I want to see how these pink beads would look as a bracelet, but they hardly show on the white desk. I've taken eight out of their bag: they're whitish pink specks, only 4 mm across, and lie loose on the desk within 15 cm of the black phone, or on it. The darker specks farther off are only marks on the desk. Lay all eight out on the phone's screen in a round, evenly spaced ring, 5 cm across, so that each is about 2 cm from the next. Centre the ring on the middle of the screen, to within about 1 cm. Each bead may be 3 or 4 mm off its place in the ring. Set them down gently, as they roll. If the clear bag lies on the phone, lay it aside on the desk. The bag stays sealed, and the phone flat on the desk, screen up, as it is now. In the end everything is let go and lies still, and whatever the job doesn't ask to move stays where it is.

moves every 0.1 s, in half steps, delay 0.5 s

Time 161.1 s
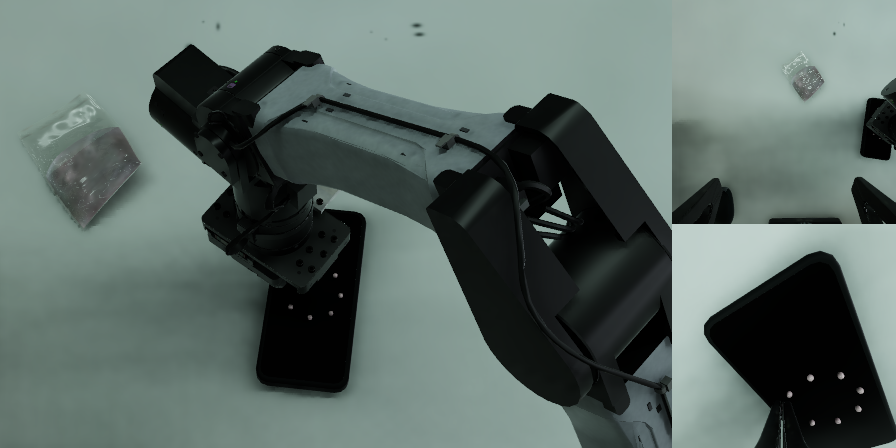C562 R484701343499600499580500440003 L427631334497589545600502504095

R502468496500490498500
R496470498504480502500
R494474497504472502500
R497476496505466505500
R498478500505472505500
R498480502505480505500
R495476505505488505500
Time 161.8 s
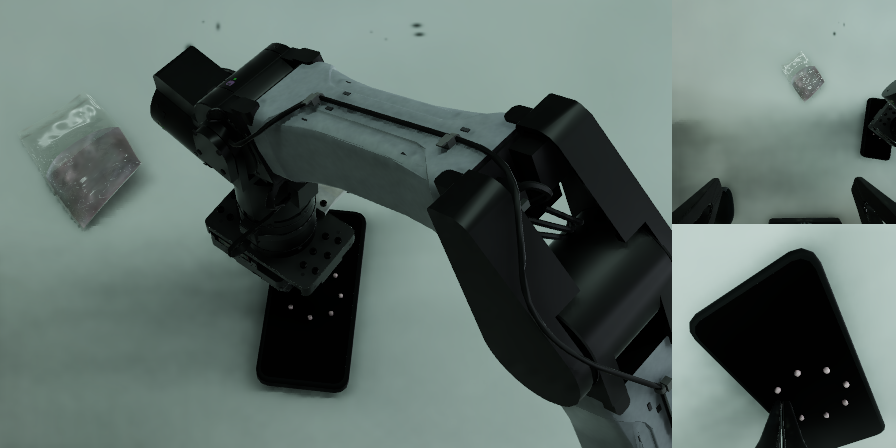C562 R486700341502600497581497442003 L427631334497589545600502504095

R495476505505492505500
R495476505505492505500
R495476505505494505500
R495476505505494505500
R495476505505496505500
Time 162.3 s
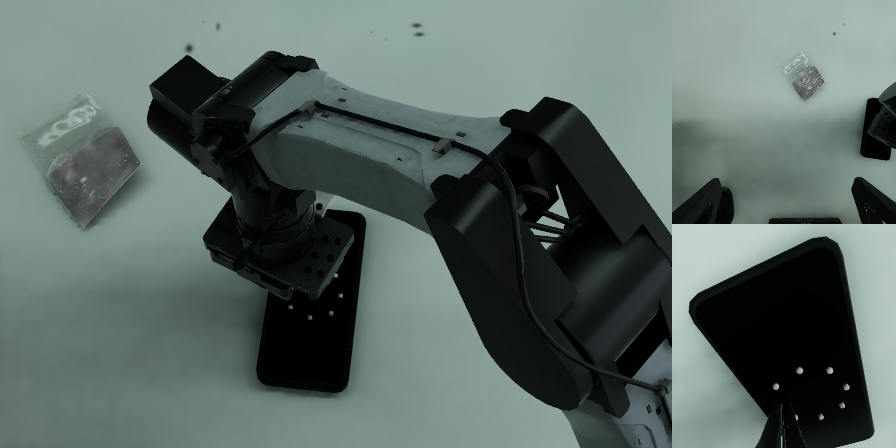C562 R486701340502600496588496452003 L427631334497589545600502504095

R495476505505496505500
R497480506505498505500
R499488506
R500496504
hold
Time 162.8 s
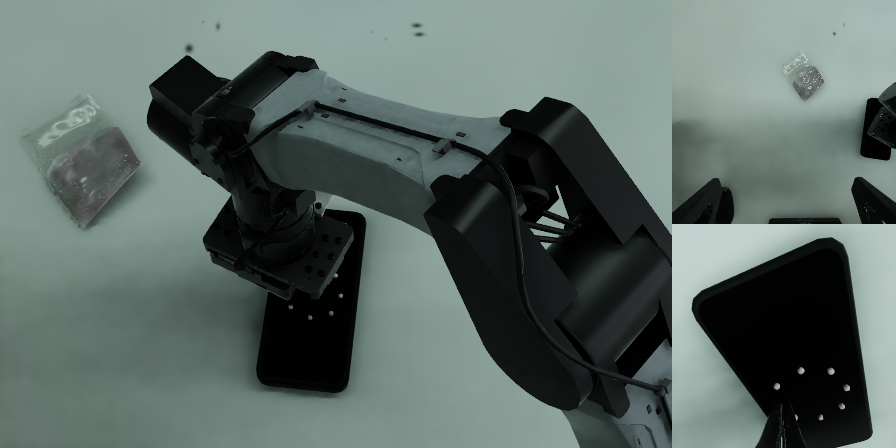C562 R486701340502600497589497454003 L427631334497589545600502504095

hold
hold
hold
hold
hold
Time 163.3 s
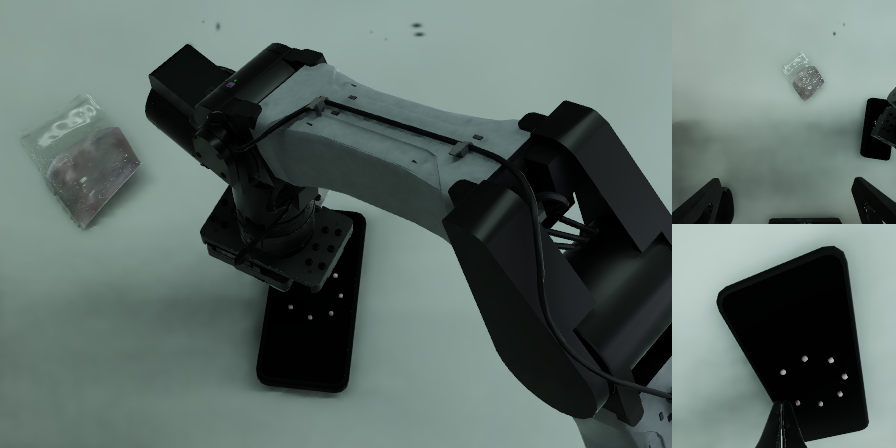C562 R485698340500600499590500455003 L427631334497589545600502504095

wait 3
R500510500
R500518500
R500522500
R502524498
R500518500
R502516498
R502514498
R502514496
R502514496
R502514496
R504514497
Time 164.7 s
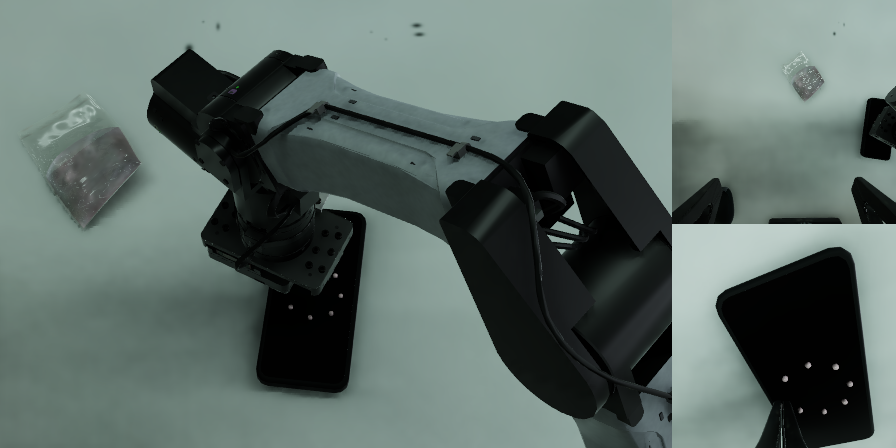C562 R485699341499600500590501455003 L427631334497589545600502504095

R504512497
R502506498
hold
hold
hold
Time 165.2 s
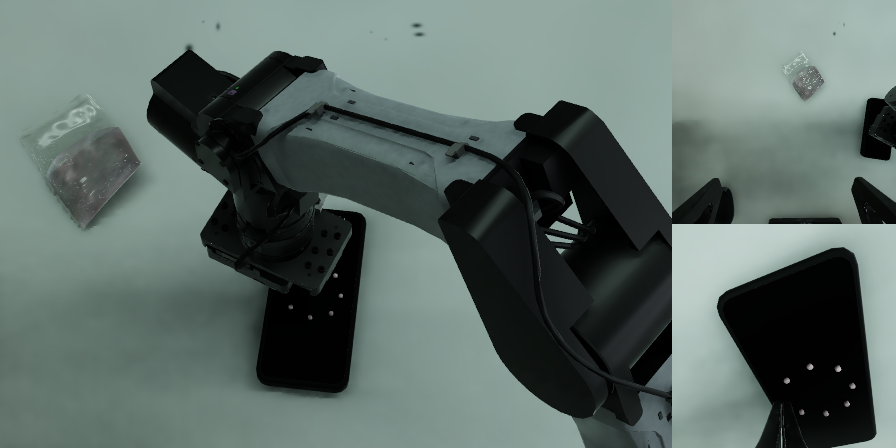C562 R485700341499600500590501455003 L427631334497589545600502504095

hold
R498498502500500500514
R498496500500500500512
R498490502500500500507
R498484502
R498468502
R500454500
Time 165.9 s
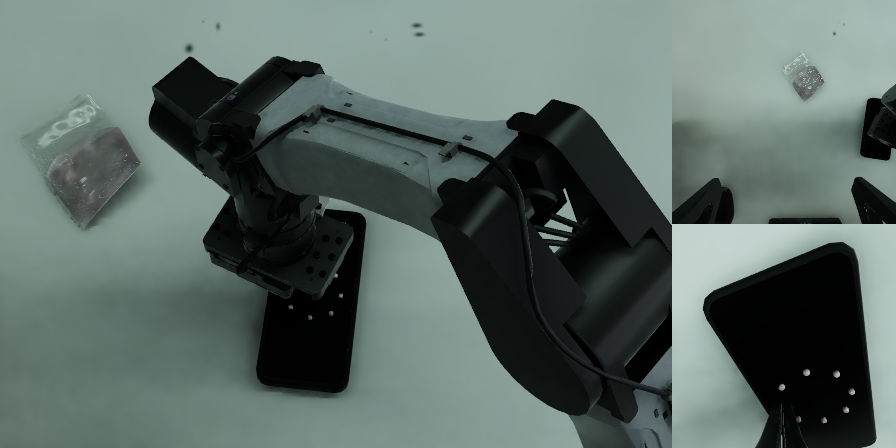C562 R485701340500600499590499455005 L427631334497589545600502504095

R510426497500500500511
R523406495500500500511
R564390488500500500522
R599376484502500502516
R633390480502500500525
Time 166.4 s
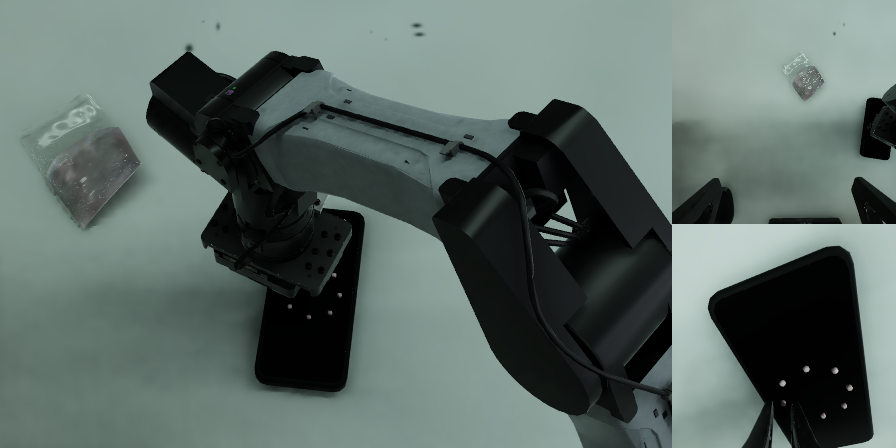C562 R485699341500600499590500455015 L427631334497589545600502504095

R653416472498498498517
R657448465497494496513
R657464467496492498500
R645472470498490498500
R632476474500488500500
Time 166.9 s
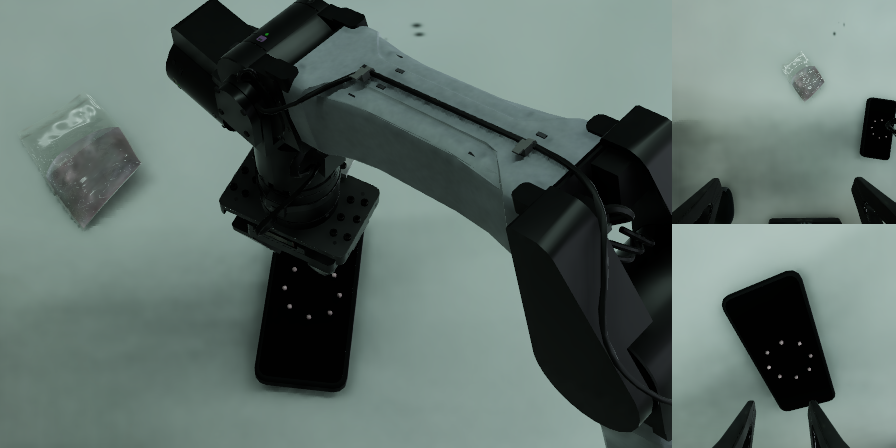C562 R495682341498600501588502453048 L427631334497589545600502504095

R593482477500486500500
R563488480500486500500
R534490484500488500500
R522492485500490502500
R516492486500494502500
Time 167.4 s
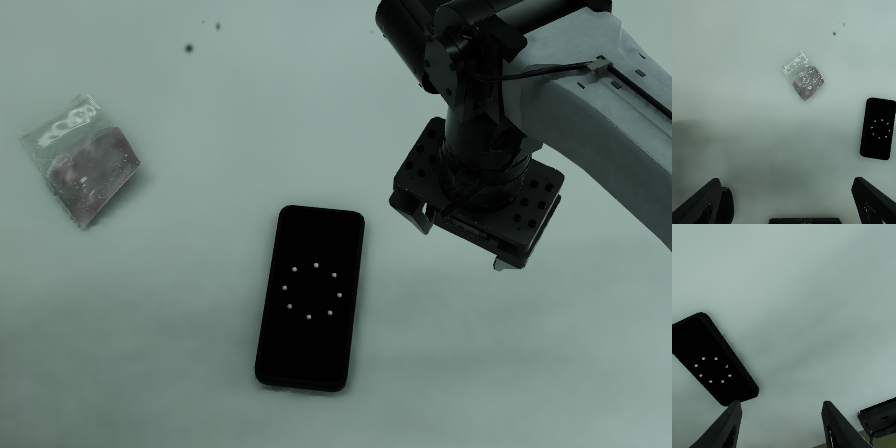C562 R526674337500600499587500450060 L427631334497589545600502504095

R512492487
R506490487
R505490489
R506490487
R505490489
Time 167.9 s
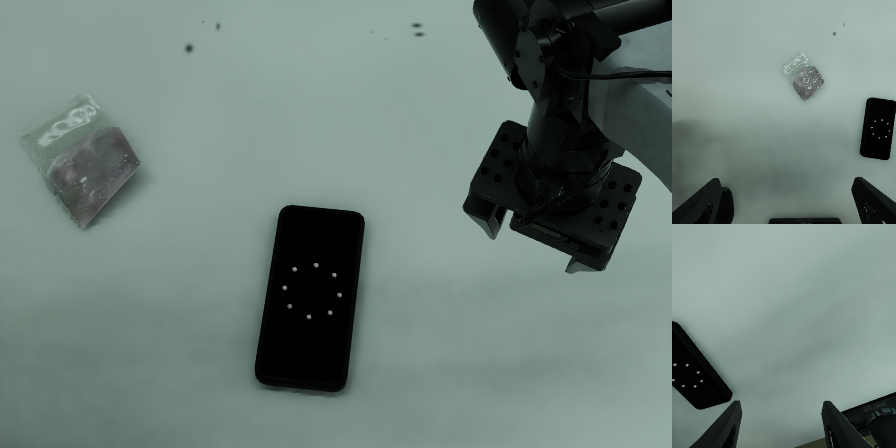C562 R534674336500600499589499454060 L427631334497589545600502504095

R503492488
R501496492
R499500496
hold
hold
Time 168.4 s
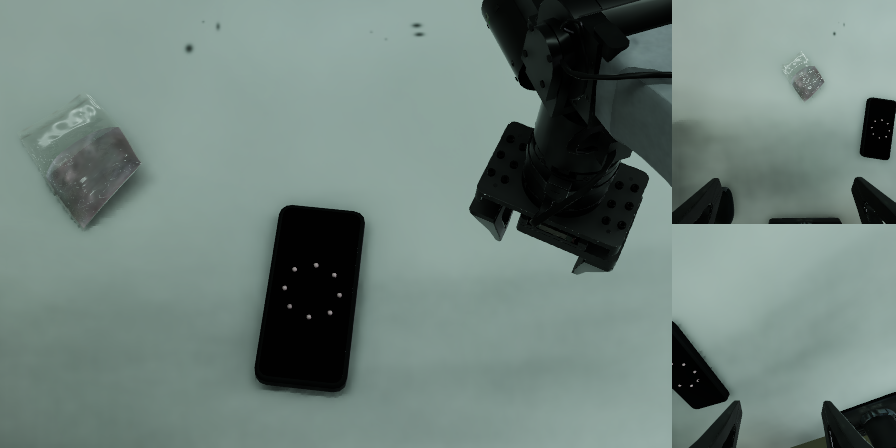C562 R535673336500600499589499455060 L427631334497589545600502504095

hold
hold
hold
hold
hold
hold
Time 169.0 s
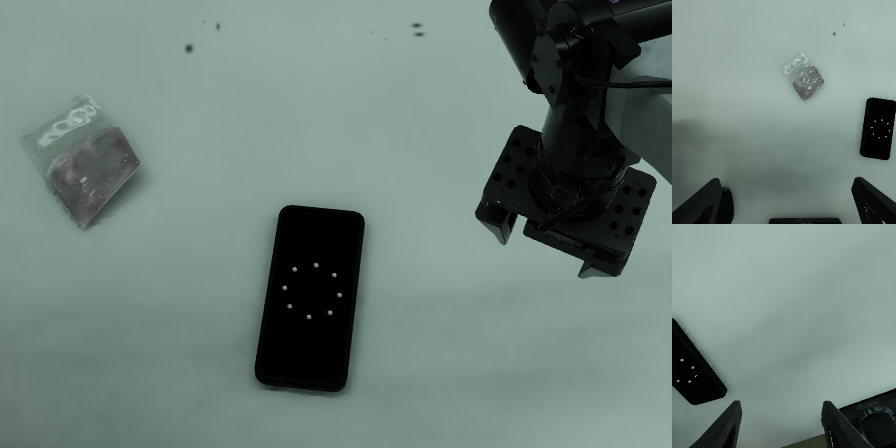C562 R535673335500600499589500455060 L427631334497589545600502504095

hold
hold
hold
hold
hold
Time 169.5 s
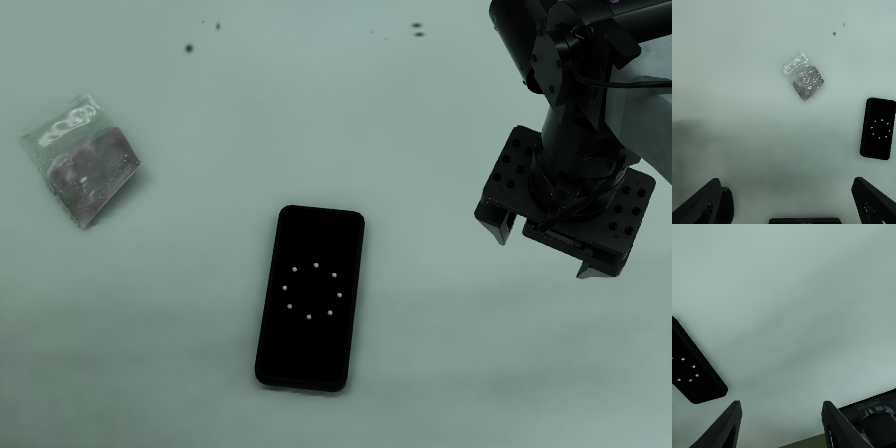C562 R535673335499600499589500455060 L427631334497589545600502504095

done
